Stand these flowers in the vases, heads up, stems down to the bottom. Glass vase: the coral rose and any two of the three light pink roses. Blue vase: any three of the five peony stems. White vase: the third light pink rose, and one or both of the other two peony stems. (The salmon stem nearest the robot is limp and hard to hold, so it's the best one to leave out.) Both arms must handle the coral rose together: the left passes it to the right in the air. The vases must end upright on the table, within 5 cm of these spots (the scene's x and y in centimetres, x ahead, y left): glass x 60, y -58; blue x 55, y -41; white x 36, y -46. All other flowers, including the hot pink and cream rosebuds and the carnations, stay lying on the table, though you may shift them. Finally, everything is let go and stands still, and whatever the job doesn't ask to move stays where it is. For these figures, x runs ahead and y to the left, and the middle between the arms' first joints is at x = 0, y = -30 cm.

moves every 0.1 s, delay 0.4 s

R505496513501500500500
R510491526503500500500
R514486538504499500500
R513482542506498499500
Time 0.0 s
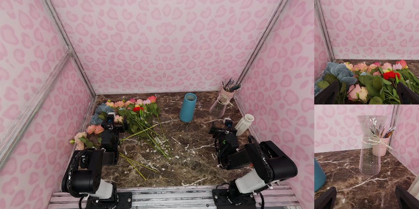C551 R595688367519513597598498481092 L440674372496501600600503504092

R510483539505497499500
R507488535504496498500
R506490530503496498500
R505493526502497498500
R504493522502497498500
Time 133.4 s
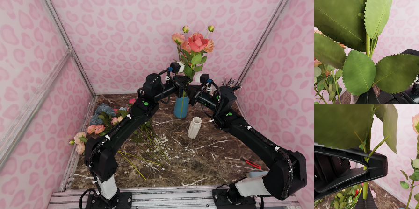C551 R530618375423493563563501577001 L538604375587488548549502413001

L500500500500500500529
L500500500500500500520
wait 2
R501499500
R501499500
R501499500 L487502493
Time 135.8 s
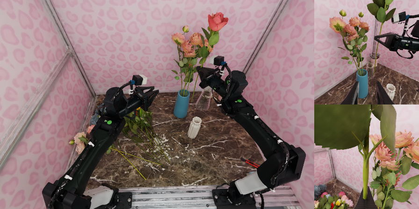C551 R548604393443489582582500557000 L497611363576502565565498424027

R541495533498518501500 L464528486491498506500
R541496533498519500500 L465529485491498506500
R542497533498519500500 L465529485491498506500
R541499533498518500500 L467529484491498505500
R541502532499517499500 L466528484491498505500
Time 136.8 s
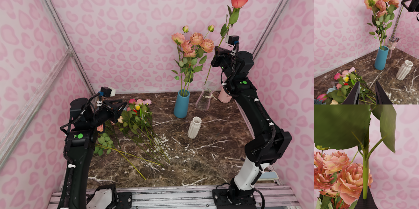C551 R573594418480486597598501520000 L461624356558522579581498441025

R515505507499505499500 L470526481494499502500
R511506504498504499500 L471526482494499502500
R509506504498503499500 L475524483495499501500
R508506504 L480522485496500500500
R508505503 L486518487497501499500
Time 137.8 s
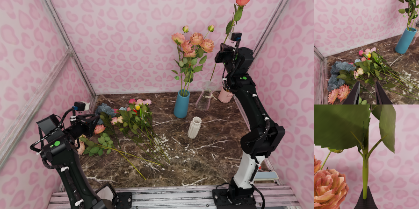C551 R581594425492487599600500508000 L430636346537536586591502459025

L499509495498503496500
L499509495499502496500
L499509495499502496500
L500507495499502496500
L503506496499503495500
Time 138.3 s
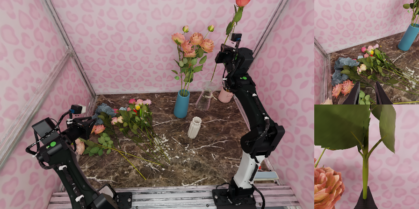C551 R582596426493488599600499507000 L425639344534538586592504461025

L506506497499504495500
L507505498499504495500
L507504498500503495500
L507503499500503495500
L506503499500503495500
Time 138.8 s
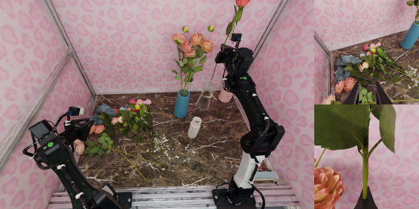C551 R582596426493488599600499507000 L422641343533540586593504463025

L505503499500503495500
L504503499499502496500
L502503499
L501501499
hold
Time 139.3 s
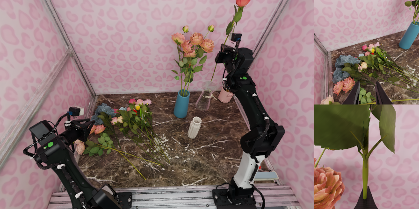C551 R582596426493488599600499507000 L423641343534539586592503462025

hold
hold
hold
R504506499501500502500
R508511498
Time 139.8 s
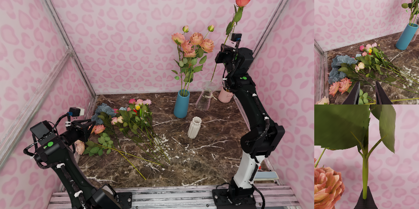C551 R582596426493488599600499507000 L424642343537538585592499460025

R511521498500499504500
R513521496501499504500
R509516493503498505500
R504511492505498505500
R500513493505498504500
R499517494504498504500
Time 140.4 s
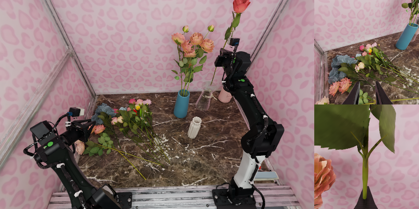C551 R585605428494492600600500506000 L424642342537538584592499460025

R499522494503498504500
R499523493503498504500
R500512492504499504500
R500511492504499504500
R500514493504499504500
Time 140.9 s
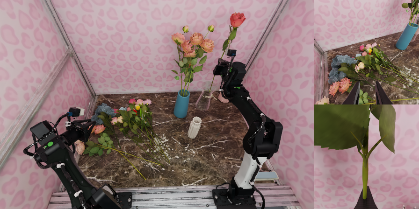C551 R587621429495497600600503506000 L424642343537538584592499460025

R500514494503499504500
R500521495502499504500
R500522496502499504500
R500525497501499503500
R500526499500499503500
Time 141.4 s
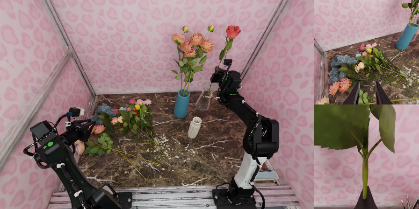C551 R587634429494500600600505506000 L424642343537538584592499460025

R500525500500499503500
R500527500499499503500
R500526500498499503500
R500523500499499503500
R500517500499499503500
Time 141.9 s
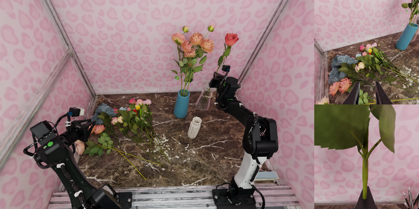C551 R587642428494499600600507506000 L424642343537538585592499460025

R500516500
R500516500
R500518500
R499520500498499502500
R499520500498499502500
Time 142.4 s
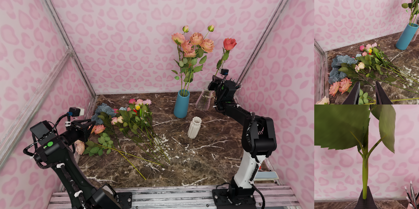C551 R587648428494501600600508506000 L424642343537538585592499460025

R499516499498499502500
R499513499
R500511499499499502530
R500510499499499502530
R499511499499499502520
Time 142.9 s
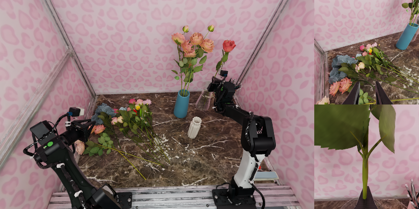C551 R587651428494501600600508505000 L424642343537538585592499460025

R500511500
R500508500
R500504500
hold
hold
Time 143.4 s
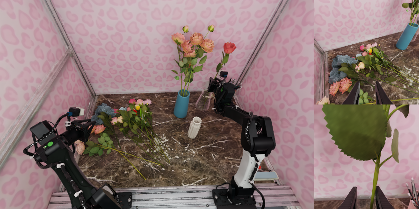C551 R587652428494501600599509506029 L424642343537538585592499460025

hold
hold
R500498487
R501496473
R502491460
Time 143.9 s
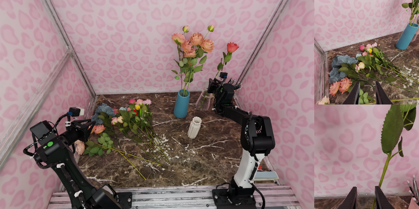C551 R587654428494502600599510506029 L424642343537538585592499460025

R502480454
R501473460504500500500
R491475464501498499500
R480482466497496498500
R475491468493496497500
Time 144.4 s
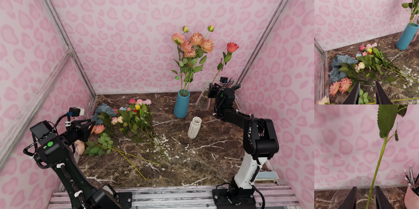C551 R587659422494506600599510506029 L424642343537538585592499460025

R465500472489494496494
R461508475487495495494
R460514476485495493500
R473513481488498494500
R475512482488498493500
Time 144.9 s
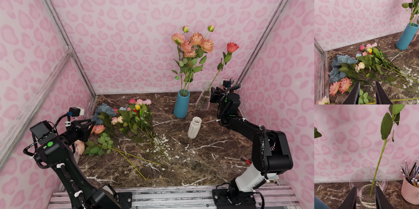C551 R585653407491508599599510508029 L424642343537538585592499460025

R473512482489498493500
R465511479488497492500
R473504483492498494500
R475501485492498494495
R474498486493499494495
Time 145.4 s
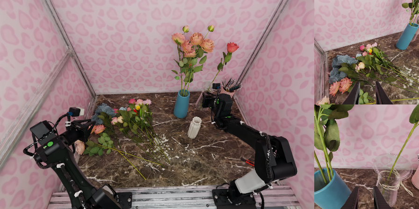C551 R569658400483524596599508515024 L424642343537538585592499460025

R465498485492497494500
R473494488495498495500
R475499490493499495500
R473505490492499495500
R463509489490498495500
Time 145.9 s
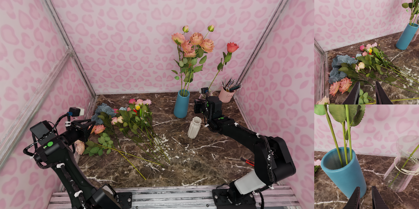C551 R556666393480538590598504520020 L424642343537538585592499460025

R472508491492498496500
R474510491491499495500
R474510491491499495500
R464511490491498495500
R472508491493499496500
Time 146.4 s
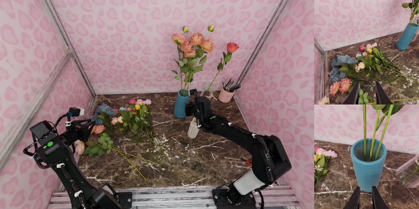C551 R544667389477546586597501526020 L424642343537538585592499460025

R474511492492499496500
R473511493492499496500
R464512493492498496500
R472509493494499496500
R474511493493499496495
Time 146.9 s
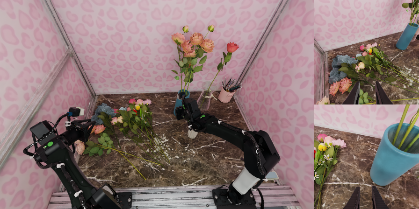C551 R530675385475557578595500531020 L424642343537538585592499460025

R473512495493499495495
R465514495492498495500
R473511494494498496500
R475514493494498496500
R474515496494499496500
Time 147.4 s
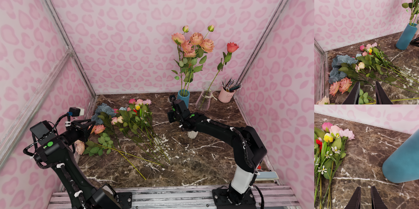C551 R519681383474565571594500535016 L424642343537538585592499460025

R465516498494498496500
R473513496495498496500
R475516496495498496500
R475517499495498496500
R467520503495497497500
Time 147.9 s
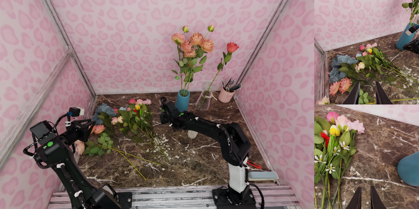C551 R506688383474571565592500538015 L424642343537538585592499460025

R475516498496497497500
R479518497496497496500
R481514499496498497500
R479511504498498498500
R481513501497498498500
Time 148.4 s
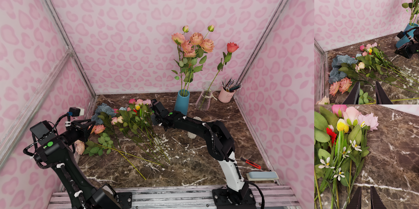C551 R495696384473575560591500541015 L424642343537538585592499460025

R485513497497498497500
R488507496498498498500
R490505496
R490503496
R489503498
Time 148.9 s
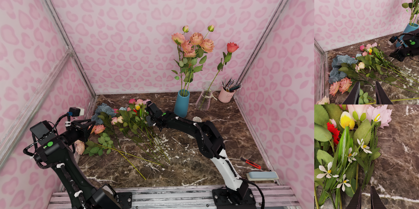C551 R488703386474578557590499543015 L424642343537538585592499460025

R488504497499498498500
R489505497498498498500
R490505497498498498500
R493503495498499498500
R495502494
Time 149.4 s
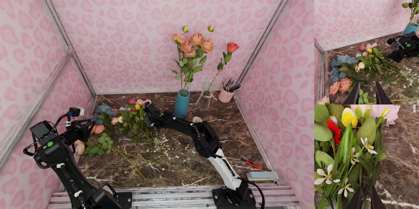C551 R486706387473578556590500543015 L424642343537538585592499460025

R496500494
R495499494
R495499494
R495499494
R496500495
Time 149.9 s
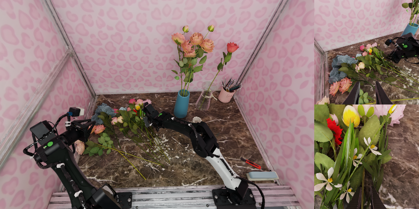C551 R484708388473579555590500544015 L424642343537538585592499460025

R499500497
hold
R502501501
R502500502
R501499502
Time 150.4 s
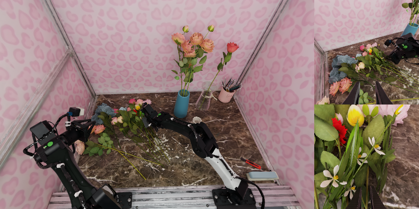C551 R482708386473579555589500545015 L424642343537538585592499460025

R501499502
R501499502
hold
hold
R500502503
R500505505
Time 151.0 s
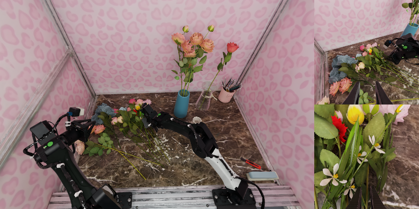C551 R482708386474580554589499545015 L424642343537538585592499460025

R500509508501502500500
R501512511
R500513513
R498512513
R498507512
R498504512
R498503511
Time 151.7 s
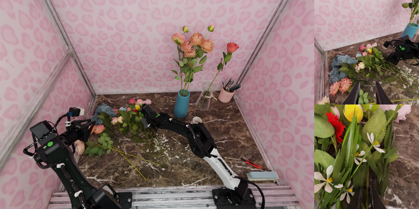C551 R482711387475580554590498544015 L424642343537538585592499460025

R498503511
R499505509
R500506508
R500507508
R501505506
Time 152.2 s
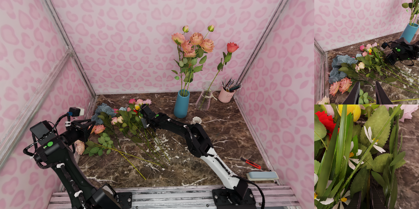C551 R480715390475580555590498543015 L424642343537538585592499460025

R502504504
R503504502
R503504502
R503504502
R503504501
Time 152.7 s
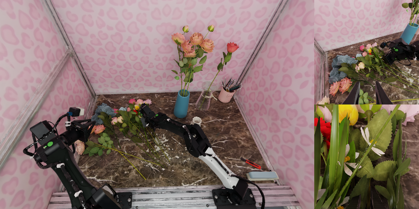C551 R479716392475579556590499543015 L424642343537538585592499460025

R502504500
R501504500
R501504499
R501504499
R501504499
R501503498
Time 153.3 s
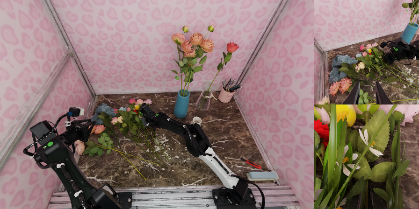C551 R480716393475579556591499542015 L424642343537538585592499460025

R501503498
R501503498
R501503499
R501503498
R501503498499501499485
R501503499499501499485
R501503498
R500503498
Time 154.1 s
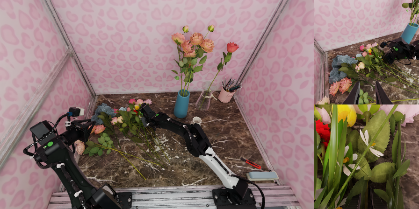C551 R480716393474579556590499543015 L424642343537538585592499460025

R500503498
R500503498
R501503498
R501503498
R501489502503502502499
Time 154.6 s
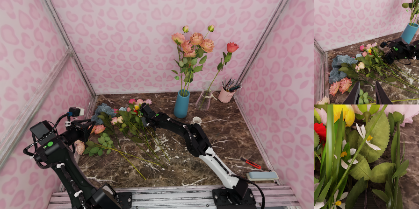C551 R480716393475579556590499543002 L424642343537538585592499460025

R501476506507503504499
R500459512514505506499
R499440517519507508499
R497423524524508510499
R493424522523506511499
R490425520521504512499
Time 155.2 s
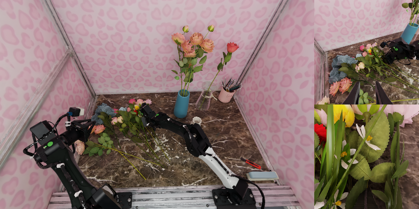C551 R480716393474578557591499542002 L424642343537538585592499460025

R488429517518503512499
R487415521523503514499
R487418519522503513499
R487420518521503513499
R488426514518502512499
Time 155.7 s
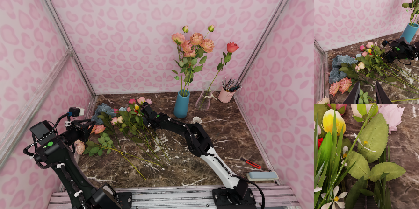C551 R483714396478573565593495537002 L424642343537538585592499460025

R488413517522503513499
R488415516521502513499
R488417514521502513499
R488422512518501512499
R489428509516501511499
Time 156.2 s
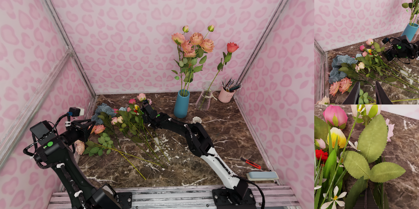C551 R482709399478568570594495535002 L424642343537538585592499460025

R489414513521502512499
R489415512521502512499
R489420511519502512499
R491412513523503513499
R492422511520503512499
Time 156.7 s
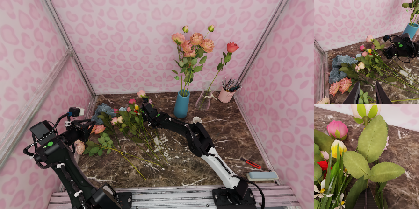C551 R481704401478562575594494533001 L424642343537538585592499460025

R493428509517502511499
R493416511521503512499
R494420510520503512499
R494424509518502512499
R495417507522503513499
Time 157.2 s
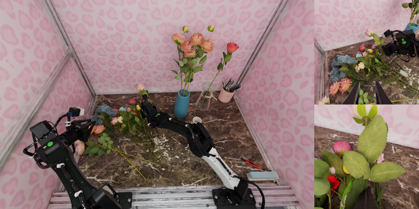C551 R480695404477552583595494530001 L424642343537538585592499460025

R495422505520503512499
R496426504518502512499
R497419504521503512499
R498424504519503512499
R499422503520503512499
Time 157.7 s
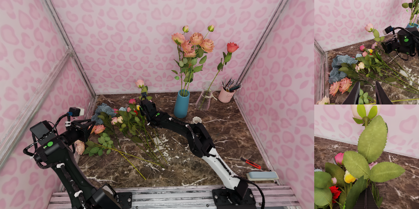C551 R479688407478542588596493528001 L424642343537538585592499460025

R499422502520503512499
R499427501518502511499
R499433499515502511499
R500439498512501510499
R500442498511501510499
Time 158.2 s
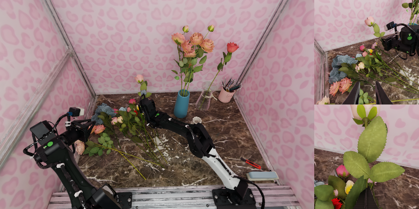C551 R478680408479531593597493525001 L424642343537538585592499460025

R500443498511500510499
R499443498510500510499
R500447497509500509499
R500457498507500508499
R500475498505500505499
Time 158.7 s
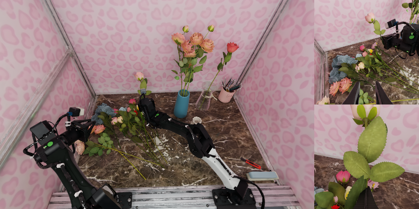C551 R478677409480526594597493523001 L424642343537538585592499460025

R499495500
R499512501
R498517501497500497499
R499517501497500497499
R498517501497500497499
